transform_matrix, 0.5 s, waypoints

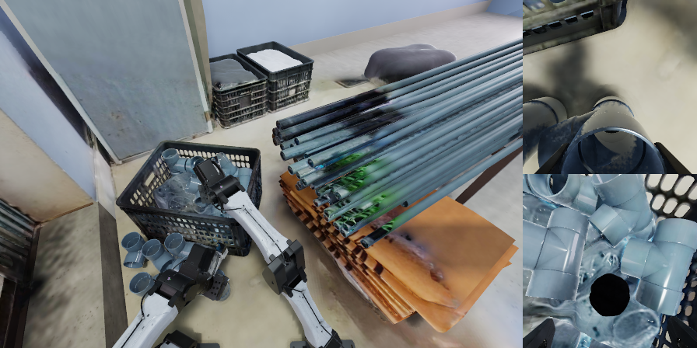R 468 113 256, 67 15 -73, 22 -97 1, 94. L 193 123 124, 34 -17 -92, -45 -89 0, 67. Camera -49 -46 888, 68 1 -73, -2 -100 -3
right matrix: 0.710 0.225 0.668 0.468 0.167 -0.974 0.150 0.113 0.685 0.005 -0.729 0.256; gripper: 0.094
left matrix: 0.827 -0.446 0.342 0.193 -0.412 -0.895 -0.172 0.123 0.383 0.001 -0.924 0.124; gripper: 0.067

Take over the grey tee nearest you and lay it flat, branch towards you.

right matrix: 0.681 0.259 0.685 0.392 0.191 -0.966 0.175 0.064 0.707 0.012 -0.707 0.324; gripper: 0.095
left matrix: 0.926 -0.266 0.269 0.173 -0.200 -0.948 -0.247 0.107 0.321 0.175 -0.931 0.154; gripper: 0.054
